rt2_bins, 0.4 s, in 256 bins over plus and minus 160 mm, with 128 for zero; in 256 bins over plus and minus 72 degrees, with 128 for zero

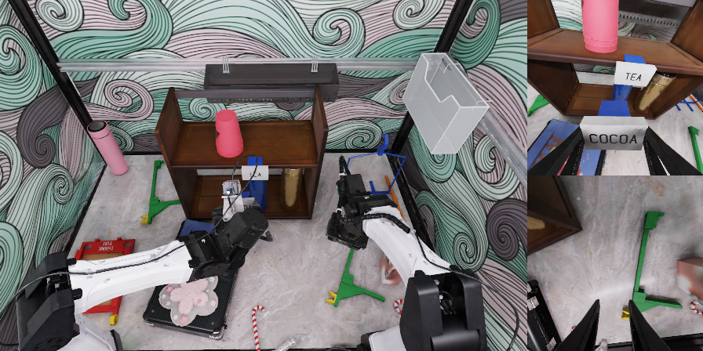R 289 -261 125, 24 3 -97, -36 -93 -12, 39. L 320 7 240, 93 -4 -38, 0 -99 10, 72. Camera -127 -54 880, 65 0 -76, -1 -100 -1

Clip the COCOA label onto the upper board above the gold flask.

0 122 110 107 126 140 122 156 143 55 147 134 104 126 177
